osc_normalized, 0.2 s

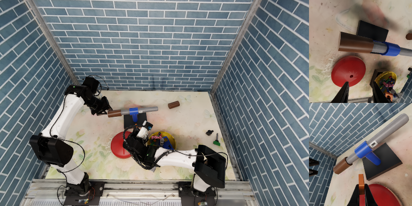R 269 35 193, 93 22 -30, -2 -77 -63, 8. L 362 201 233, 23 -32 -92, 37 -84 39, 35. Camera -108 -59 899, 63 -1 -78, 0 -100 2

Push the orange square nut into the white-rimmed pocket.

[-0.037, -0.032, -0.021, -0.138, 0.036, 0.071, 1.00, 0.068, 0.143, -0.008, 0.044, -0.063, 0.093, 0.21]
